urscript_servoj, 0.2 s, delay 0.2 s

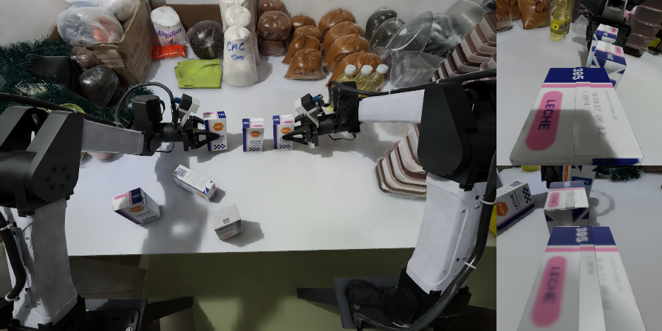R joints 5 132 85 -22 -68 -65, 454 -153 69, 11 94 -33, 99 -12 -2, 33. L joints -8 136 78 28 70 15, 465 67 74, 10 -98 -17, -97 -14 22, 35. Camera 55 -7 563, 50 -4 -86, -7 -100 0
servoj([0.0905, 2.2994, 1.4892, -0.3762, -1.1931, -1.1283]) # right
rq_move(163) # right
servoj([-0.1462, 2.3782, 1.3664, 0.4914, 1.2276, 0.2621]) # left
rq_move(157) # left

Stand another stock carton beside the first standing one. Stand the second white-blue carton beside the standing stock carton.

servoj([0.1183, 2.3097, 1.5129, -0.3643, -1.2672, -1.1396]) # right
rq_move(192) # right
servoj([-0.2070, 2.5028, 1.5106, 0.6222, 1.3577, 0.3638]) # left
rq_move(186) # left
